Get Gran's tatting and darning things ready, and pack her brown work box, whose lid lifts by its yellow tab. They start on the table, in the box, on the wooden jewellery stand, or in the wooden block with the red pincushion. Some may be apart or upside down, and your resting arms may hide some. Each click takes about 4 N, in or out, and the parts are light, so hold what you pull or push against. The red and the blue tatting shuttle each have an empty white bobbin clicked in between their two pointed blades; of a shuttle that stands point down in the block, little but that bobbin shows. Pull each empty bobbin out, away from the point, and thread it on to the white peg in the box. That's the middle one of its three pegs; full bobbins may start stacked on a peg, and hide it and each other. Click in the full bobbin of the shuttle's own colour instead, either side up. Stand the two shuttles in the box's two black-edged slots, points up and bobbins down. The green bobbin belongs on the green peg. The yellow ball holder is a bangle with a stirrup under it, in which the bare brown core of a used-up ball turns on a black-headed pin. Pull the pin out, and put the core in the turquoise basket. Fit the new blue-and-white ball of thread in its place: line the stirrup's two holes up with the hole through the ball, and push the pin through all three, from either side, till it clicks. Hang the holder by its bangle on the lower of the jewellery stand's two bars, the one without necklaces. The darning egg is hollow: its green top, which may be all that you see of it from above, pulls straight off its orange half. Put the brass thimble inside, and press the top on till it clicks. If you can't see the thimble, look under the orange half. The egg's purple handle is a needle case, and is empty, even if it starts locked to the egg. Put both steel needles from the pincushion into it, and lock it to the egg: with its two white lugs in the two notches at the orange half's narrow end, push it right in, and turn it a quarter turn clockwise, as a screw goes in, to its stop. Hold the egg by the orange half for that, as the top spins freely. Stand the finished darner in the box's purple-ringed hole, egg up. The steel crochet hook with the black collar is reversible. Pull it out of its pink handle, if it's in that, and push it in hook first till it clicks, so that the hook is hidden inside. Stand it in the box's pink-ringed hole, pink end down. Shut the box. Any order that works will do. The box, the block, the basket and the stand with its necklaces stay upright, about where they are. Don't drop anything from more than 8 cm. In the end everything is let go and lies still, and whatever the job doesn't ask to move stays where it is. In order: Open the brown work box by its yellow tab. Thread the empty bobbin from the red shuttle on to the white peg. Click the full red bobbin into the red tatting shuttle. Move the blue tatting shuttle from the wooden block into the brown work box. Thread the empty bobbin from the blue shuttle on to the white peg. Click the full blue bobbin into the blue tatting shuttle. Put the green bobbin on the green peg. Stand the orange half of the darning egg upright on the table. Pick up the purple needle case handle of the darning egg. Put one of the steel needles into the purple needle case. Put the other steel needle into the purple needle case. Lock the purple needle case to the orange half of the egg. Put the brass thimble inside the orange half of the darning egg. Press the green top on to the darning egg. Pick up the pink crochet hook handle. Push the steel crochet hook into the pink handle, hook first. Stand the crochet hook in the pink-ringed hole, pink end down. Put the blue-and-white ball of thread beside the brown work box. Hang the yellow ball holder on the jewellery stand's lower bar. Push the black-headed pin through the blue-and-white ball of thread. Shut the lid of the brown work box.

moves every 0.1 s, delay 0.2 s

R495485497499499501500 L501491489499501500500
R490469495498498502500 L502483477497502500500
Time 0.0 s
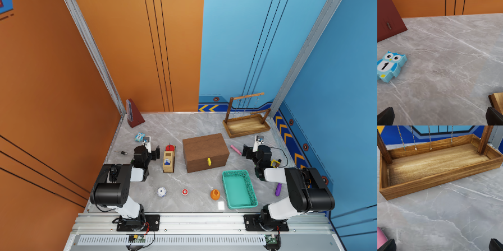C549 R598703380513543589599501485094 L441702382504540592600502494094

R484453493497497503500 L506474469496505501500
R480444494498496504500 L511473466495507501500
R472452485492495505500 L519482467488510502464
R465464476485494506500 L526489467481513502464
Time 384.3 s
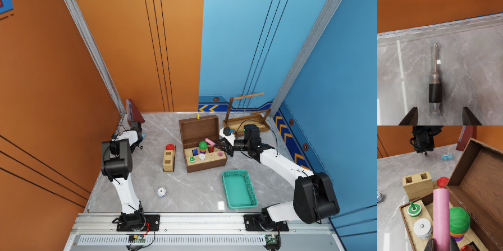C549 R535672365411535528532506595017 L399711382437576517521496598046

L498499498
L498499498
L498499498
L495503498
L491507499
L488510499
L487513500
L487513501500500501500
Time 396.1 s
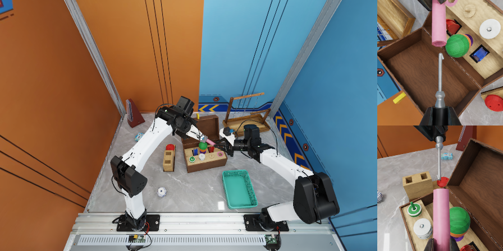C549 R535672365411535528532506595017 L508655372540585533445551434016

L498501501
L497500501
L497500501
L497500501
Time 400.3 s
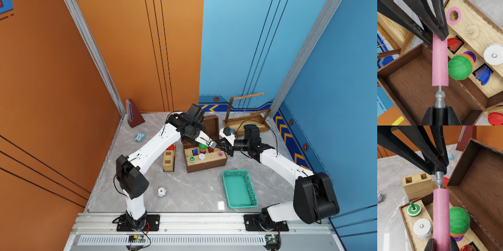C549 R535672365411535528532506595017 L518661368541585534445552435016

L502501500
L502501500
L502501500
L502501500
L502501500
L502501500
L502501500
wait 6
L503503500
L504504499
R499499500501500501490 L507506496498501499490
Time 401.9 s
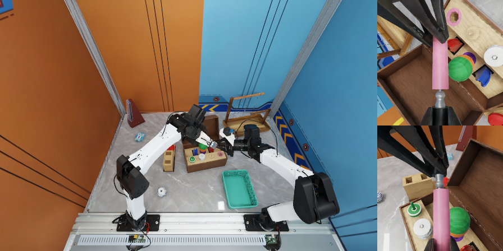C549 R535672365411535528532506595017 L519661368540585534445552435016

R499497500 L510507493497503498490
R498494500503499501490 L514510490496504498490
R497493500503499502490 L517512487495505497490
R496490500504498502490 L521513484494507497490
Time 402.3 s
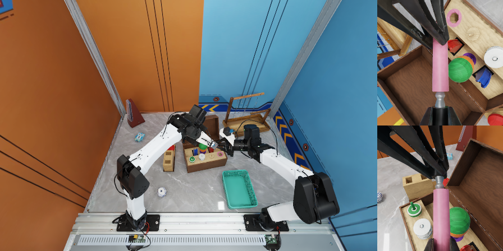C549 R535672365411535528532506595017 L519662368540585534445552434016

R496489501505498502490 L523513482493507496490
R496489502505499502490 L520512482493507496490
R495486502507498503490 L523513479492508496490
R495485502507498503490 L524514479492509495490
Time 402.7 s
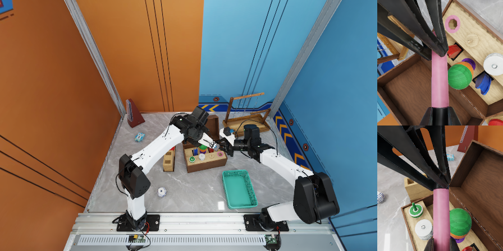C549 R535672365410534527531506595017 L522663367541585533444551435016

R495484502507498503490 L526515478492509495490
R495484502507498503490 L525515478492509495490
R494484502507498503490 L525514478492509496490
R494484502508498503490 L522513480492508496490
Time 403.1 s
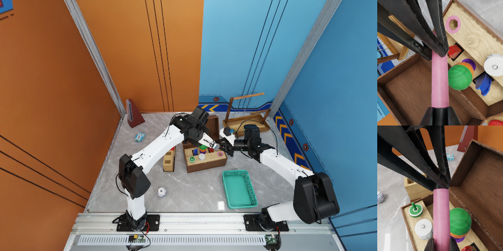C549 R535672365410535527531507595017 L522664367541585533445552434016

R495485503507498503490 L519512482493508496490
R497489503506499502490 L514508488495505497490
R499493503504500501490 L508505493497503498490
R501497503502501500490 L502502499499501499490
R502501503501502500490 L497499504502499500490
R502501503 L497500503
R502501503 L498500503
R502501503 L498500503
R502501502 L498500502
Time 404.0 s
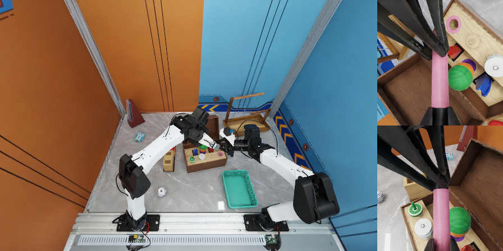C549 R535672365410535527531507595017 L522664367541585533445552434016

R502501502 L498501502
R501502501 L497501501
R501502501 L497501501
R501502501 L497501501
R502502501 L497501501
R502502501 L497501501
R501502501 L497501501
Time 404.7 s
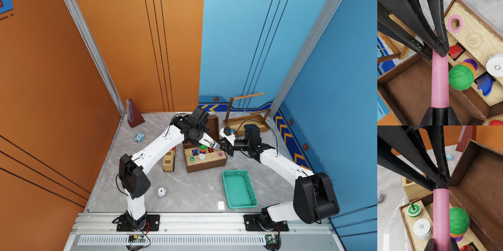C549 R535672365410535528532506595017 L522664367541585534446552434016

R501502500 L497501501
R501502500 L497501500
L497500500
L497499499
